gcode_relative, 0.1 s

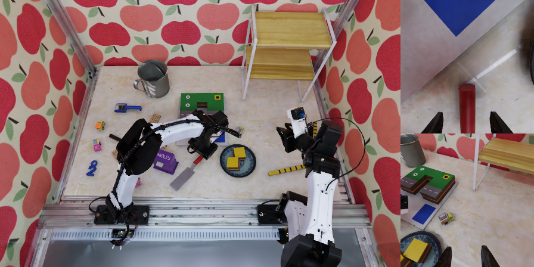R 261 -287 215, 80 37 -47, 42 -91 0, 32. L 245 0 37, 0 0 -100, -65 -76 0, 52. Camera -177 -2 968, 48 1 -87, 0 -100 -1

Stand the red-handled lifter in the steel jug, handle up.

T1 G91 G1 X0.0 Y0.0 Z0.0 A0.0 B0.0 C0.0 S32.9
T2 G91 G1 X-0.1 Y0.2 Z-2.3 A0.2 B0.1 C0.0 S51.0
